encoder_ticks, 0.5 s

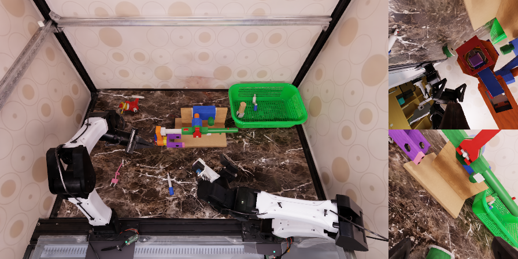R joints 80 63 39 -23 56 -3, 208 -90 182, 90 13 -43, 40 -66 64, 89. L joints 2 104 76 -75 64 -43, 301 166 168, -6 -90 -43, 83 -28 49, 0. Camera -89 -15 912, 53 0 -85, 0 -100 0
2957,2768,2496,1782,2690,2017,89,2068,3227,2907,1190,2776,1559,0

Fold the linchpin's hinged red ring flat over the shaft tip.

2942,2695,2526,1602,2629,2227,90,2051,3257,2937,1224,2779,1679,0
